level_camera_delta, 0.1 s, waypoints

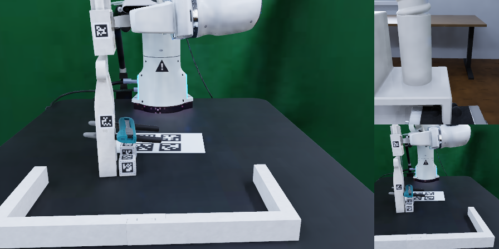R -141 16 688, -99 8 -15, -15 0 99, 3. Camera 279, 0 30 95, 100 -1 0

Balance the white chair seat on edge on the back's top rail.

R498497481496498506497
